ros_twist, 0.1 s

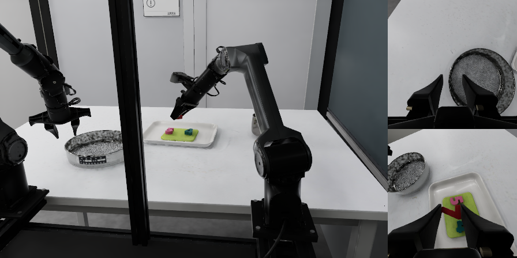R 456 -5 86, 2 63 -78, 95 -24 -17, 36. L 261 300 86, 46 17 -87, 43 -90 5, 43. Camera -580 -208 442, 92 13 -36, 13 -99 -1

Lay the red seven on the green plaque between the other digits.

right_twist: {linear: {x: 0.009, y: -0.006, z: -0.034}, angular: {x: -0.05, y: -0.15, z: 0.18}}
right_gripper: {position: 0.000}
left_twist: {linear: {x: -0.003, y: 0.006, z: -0.003}, angular: {x: -0.02, y: 0.04, z: 0.01}}
left_gripper: {position: 0.045}
